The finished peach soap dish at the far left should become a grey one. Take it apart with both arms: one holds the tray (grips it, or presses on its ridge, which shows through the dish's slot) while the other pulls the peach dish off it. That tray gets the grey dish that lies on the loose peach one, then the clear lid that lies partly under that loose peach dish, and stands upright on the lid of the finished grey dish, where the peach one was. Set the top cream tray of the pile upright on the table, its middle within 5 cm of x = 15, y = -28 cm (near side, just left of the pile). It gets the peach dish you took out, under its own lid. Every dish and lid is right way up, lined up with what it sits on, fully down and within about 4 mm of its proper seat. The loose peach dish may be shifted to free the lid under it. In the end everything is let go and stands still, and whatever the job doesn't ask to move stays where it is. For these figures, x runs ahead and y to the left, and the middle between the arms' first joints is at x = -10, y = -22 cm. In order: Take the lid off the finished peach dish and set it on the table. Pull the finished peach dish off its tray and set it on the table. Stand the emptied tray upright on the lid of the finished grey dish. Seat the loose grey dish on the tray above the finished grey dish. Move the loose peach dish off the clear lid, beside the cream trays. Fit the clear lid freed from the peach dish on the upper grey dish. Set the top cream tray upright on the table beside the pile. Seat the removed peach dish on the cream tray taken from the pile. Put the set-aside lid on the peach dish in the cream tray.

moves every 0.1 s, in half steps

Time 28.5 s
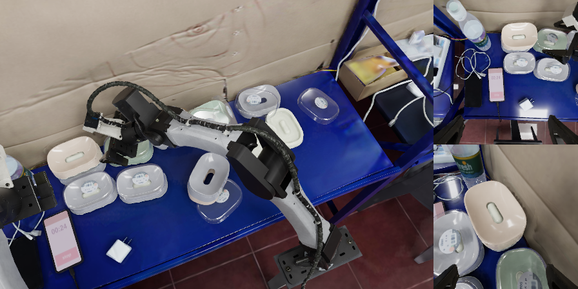C562 R427705354422563500503503600092 L410658304481589542593502537093

R476502489499494497500
R476502491498494499500
R476500489500494500500
R483502489
R487500489
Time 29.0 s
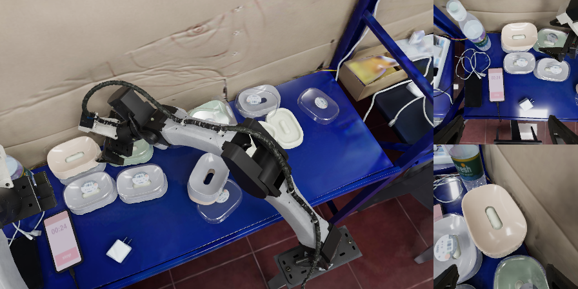C562 R424705355422562499501503600092 L410658304481589542593502537093

R490498488
R490496488
R492498488
R492498488
R494500489
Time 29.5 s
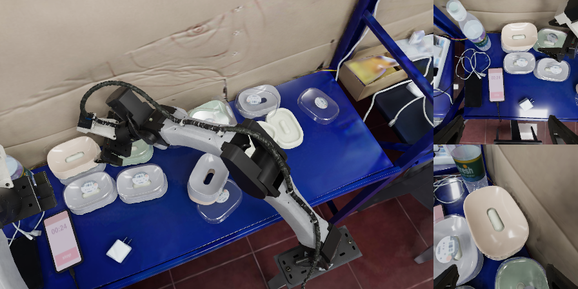C562 R423705354422562498500503600092 L410658304481589542593502537093

R497500492
hold
hold
hold
hold
R489516502
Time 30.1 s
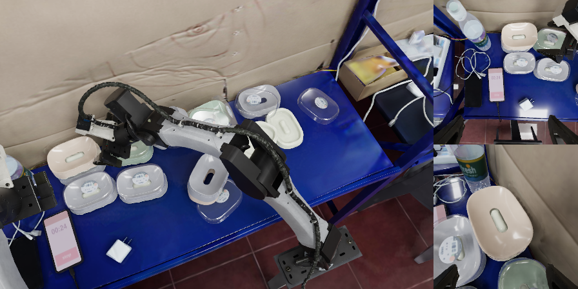C562 R423705353422563497499503600092 L410658304481589542593502537093

R478528502
R471536502
R475530499
R476516501
R476502506
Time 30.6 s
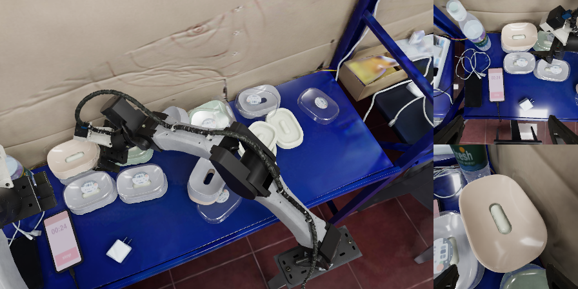C562 R419713352424565495498505600092 L410658304481589542593502537093

R477496508504504506500
R480500507503504503500
R481506505
R481508505
R485512505
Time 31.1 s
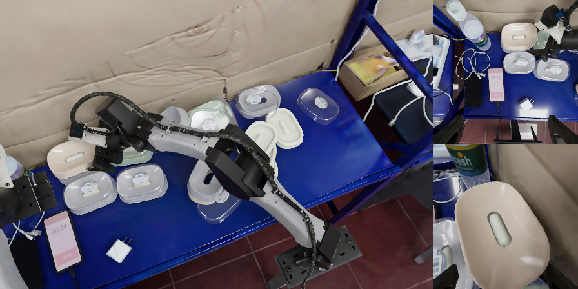C562 R416714352423563495496503600092 L410658304481589542593502537093

R491508507
R495504507500506500500
R497500507500506500500
R497498507502506501500
R499498508500506500500
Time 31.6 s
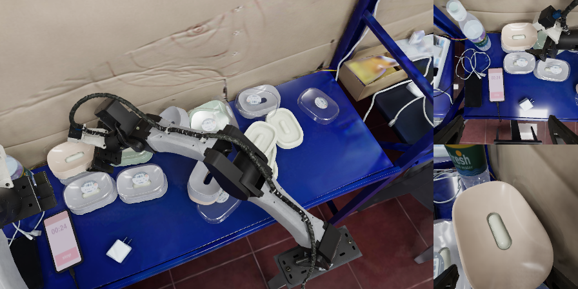C562 R415715352423563495497503600092 L410658304481589542593502537093

R500500506500506500500
R500500506
R499498504
hold
hold
